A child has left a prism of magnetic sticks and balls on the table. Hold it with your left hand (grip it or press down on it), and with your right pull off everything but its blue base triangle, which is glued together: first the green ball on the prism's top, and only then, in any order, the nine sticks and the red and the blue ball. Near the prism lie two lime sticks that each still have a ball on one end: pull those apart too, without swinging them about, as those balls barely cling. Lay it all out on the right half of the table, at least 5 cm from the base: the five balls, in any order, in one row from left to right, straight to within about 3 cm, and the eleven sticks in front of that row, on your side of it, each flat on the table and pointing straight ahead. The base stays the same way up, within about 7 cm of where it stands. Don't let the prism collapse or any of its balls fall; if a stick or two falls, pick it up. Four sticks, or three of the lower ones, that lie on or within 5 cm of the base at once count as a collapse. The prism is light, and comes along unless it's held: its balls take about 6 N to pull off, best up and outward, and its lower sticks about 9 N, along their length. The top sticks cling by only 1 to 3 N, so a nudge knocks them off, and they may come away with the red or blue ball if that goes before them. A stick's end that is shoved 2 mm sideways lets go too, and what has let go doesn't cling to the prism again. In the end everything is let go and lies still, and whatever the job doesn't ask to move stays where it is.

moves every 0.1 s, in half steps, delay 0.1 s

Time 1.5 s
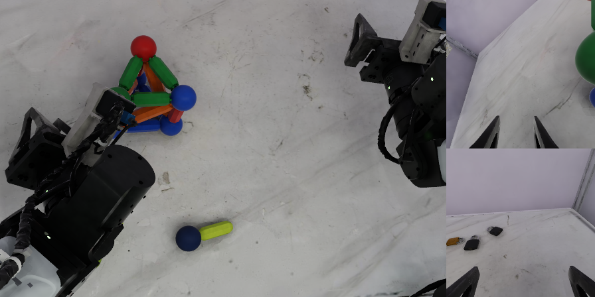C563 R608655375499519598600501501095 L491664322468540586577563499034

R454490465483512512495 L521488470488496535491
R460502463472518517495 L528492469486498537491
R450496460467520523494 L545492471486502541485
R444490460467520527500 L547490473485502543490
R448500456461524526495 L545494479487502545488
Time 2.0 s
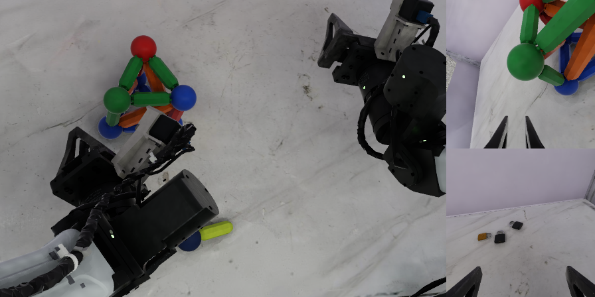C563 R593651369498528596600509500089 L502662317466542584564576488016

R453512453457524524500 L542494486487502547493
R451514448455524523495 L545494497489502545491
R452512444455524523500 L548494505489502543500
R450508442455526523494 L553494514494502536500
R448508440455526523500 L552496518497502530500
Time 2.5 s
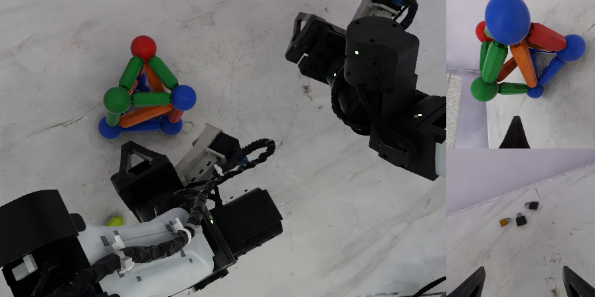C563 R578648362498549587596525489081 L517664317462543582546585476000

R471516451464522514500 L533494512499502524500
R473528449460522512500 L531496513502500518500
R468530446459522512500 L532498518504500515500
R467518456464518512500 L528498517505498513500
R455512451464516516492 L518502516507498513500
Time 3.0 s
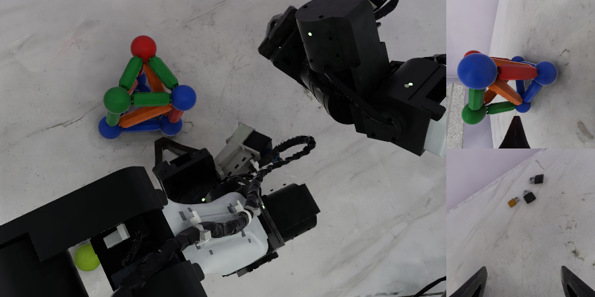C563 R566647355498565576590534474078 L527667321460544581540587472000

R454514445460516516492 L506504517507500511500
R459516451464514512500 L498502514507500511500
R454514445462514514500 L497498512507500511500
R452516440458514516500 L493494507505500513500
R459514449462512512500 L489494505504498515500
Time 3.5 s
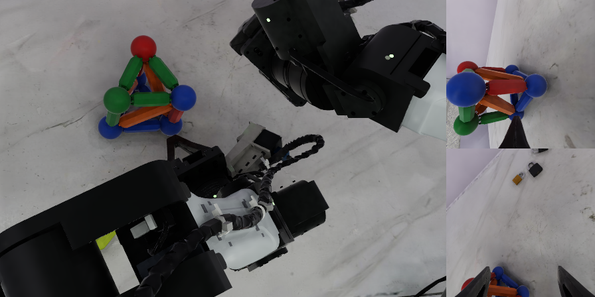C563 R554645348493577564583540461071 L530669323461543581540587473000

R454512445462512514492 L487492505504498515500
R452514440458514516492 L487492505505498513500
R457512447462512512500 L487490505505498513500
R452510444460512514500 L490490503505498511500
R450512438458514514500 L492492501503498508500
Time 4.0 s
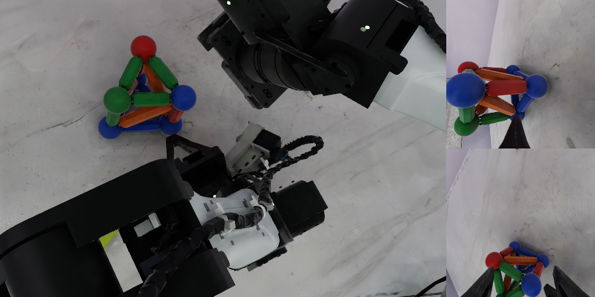C563 R541644342485586549574543448063 L529669323460541582538589474000

R458510445465512510500 L496494502
R452512440460512512492
R450510438458512514492
R457510449463510510500
R461512448465510508500
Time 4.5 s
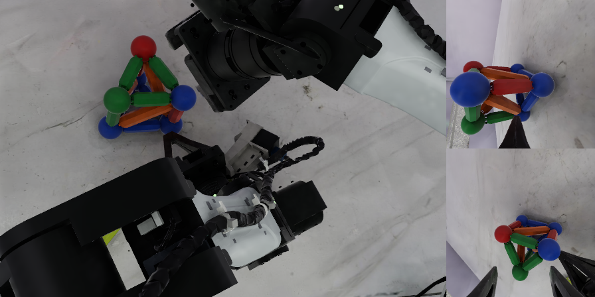C563 R529643335475591534565541436056 L529668323458539582535590475000

R467516450467508506500
R469516452469508507500
R473514457473506505500
R482514464478506502500
R487518472482504498500
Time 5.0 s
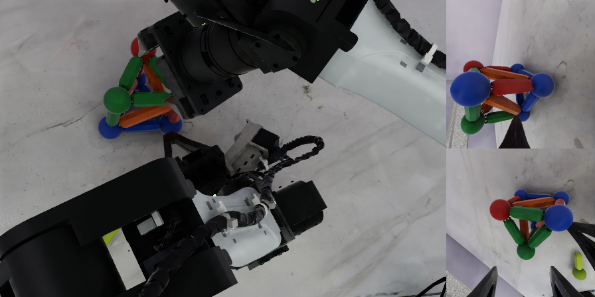C563 R520643330468592522558537428056 L529668323458539582536590475000

R492522477486502496500
R494526479489502495500
R494528481490500495500
R492528483490500495500
R490526485490500497500
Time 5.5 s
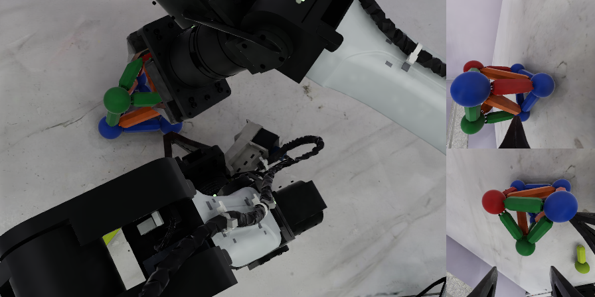C563 R518645328467593518556534425056 L529668323458539582536590476000

R492522485492500497500
R495514487494500497500
R497508488
R499510488
R501510488
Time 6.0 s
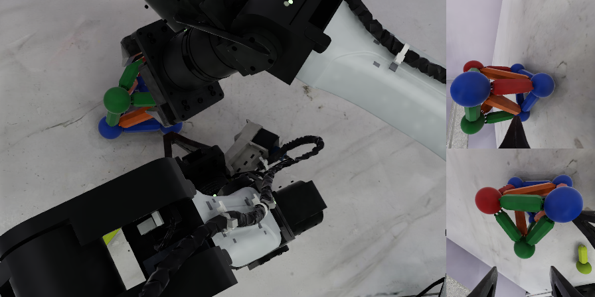C563 R516647328467593516556533424056 L529668323458539582536590476000

R501510488
R501510488
R503508492
R505506494
R504502496
R504500498
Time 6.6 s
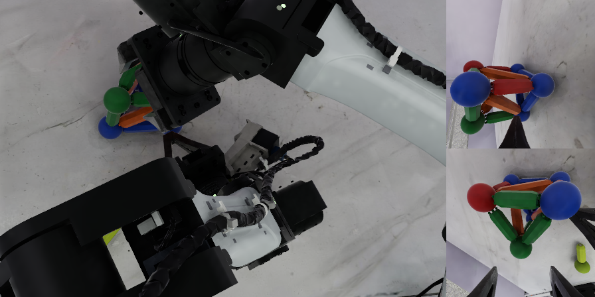C563 R516648327468594515556531424056 L529668323458539582536590475000

hold
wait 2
L498504504
L495508508
L493510511
L491512511498502500500
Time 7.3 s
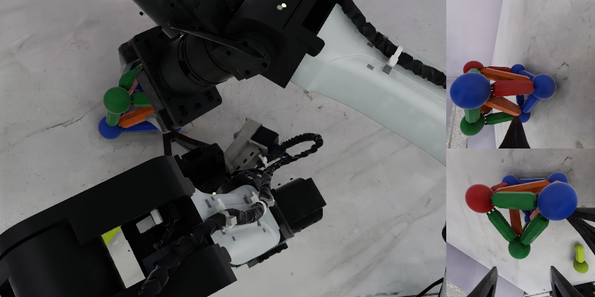C563 R516648326468594514557531423056 L528668324458539582536590476000

L489516507
L487518505
L489516507496504500500
L489514507
L489512507
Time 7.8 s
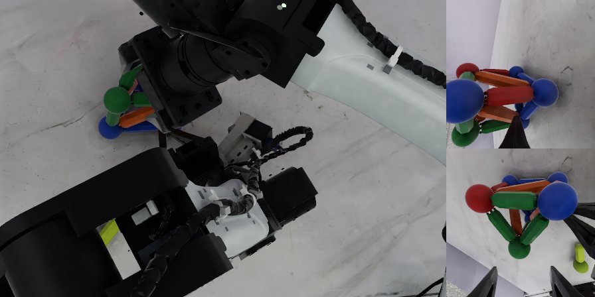C563 R516648326468594514557531423056 L527670327458540582537590476000

L491508507498502498500
L493508507
L491508507
L489510505500502498500
L489510505
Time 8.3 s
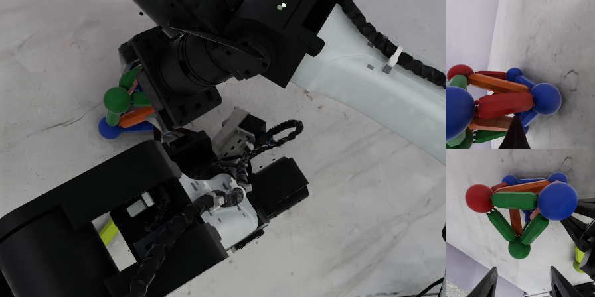C563 R516648326468594514557531423056 L525672329458540581538589475000

L491508505
L493508507
L493508505
L493508505
L493508505
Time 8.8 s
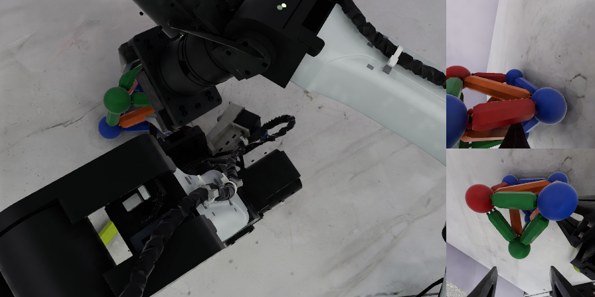C563 R516648326468594514557531423056 L524673331458540581539589476000

L493510505
L492510503
L492512501
L494512501
L494512499
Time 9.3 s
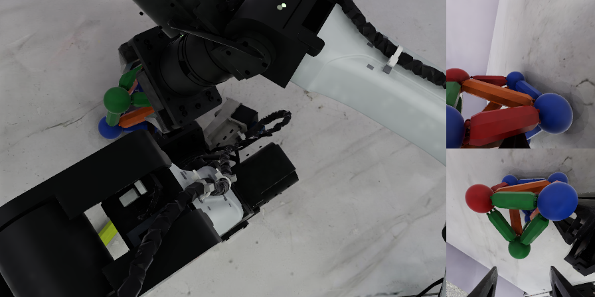C563 R516648326468594514557531423056 L523673333458540582539589476000

L494514497496504500500
L494516495
L495520493494504501500
L497522492492504501500
L495526489490504503500
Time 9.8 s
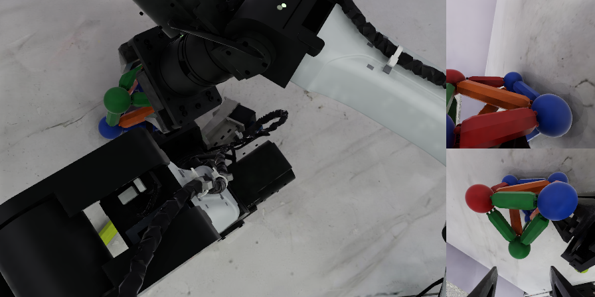C563 R516648326468594514557531423056 L523674333459541581539589475000

L493528487490504503500
L494528485488504503500
L494528485488504503500
L494528485488504503500
L494528485488504503500
L492528485488504503500
L494528485490504503500
L493528487490504503500
L493528487488504503500
L494528485488504503500
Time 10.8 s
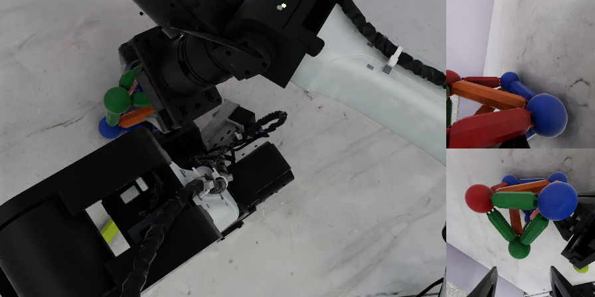C563 R516648326468594514557531423056 L523675333460542581539588474000

L494528485488504503500
R496502502 L492530485487506505500
R492504501 L492534483485506504500
R488510503502500502500 L492536481483506504500
R484516502 L490540481481506504500
R479524504502502504500 L490542479479506506500
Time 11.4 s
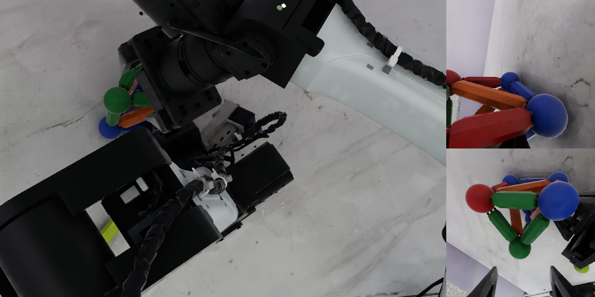C563 R516648327468594515556531424056 L523675333460542582539588474000

R477530504 L490546477479506506500
R477536506 L490548477477506506500
R475536505 L491550475477506506500
R481534506502500500500 L491552475475506505500
R483532504 L491552475475506505500
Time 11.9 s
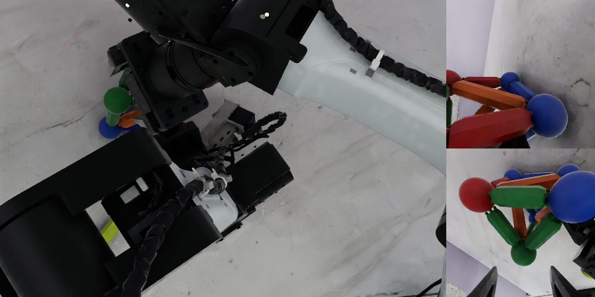C563 R513652327466593515555533423056 L523675333460542582539588474000

R487530505 L491552475475506505500
R487524505 L491552475475506505500
R489526505 L491552475475506505500
R489528505 L491552475475506505500
R491528505 L491552475475506505500
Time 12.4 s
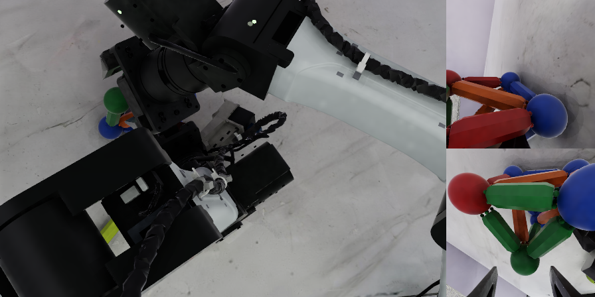C563 R511655328465592516555534424056 L523675333460542582539588474000

R491528505 L491552475475506505500
R494524503 L491552475475506505500
R496520502 L491552475475506505500
R496516502 L491552475475506505500
R498516502 L491552475475508505500
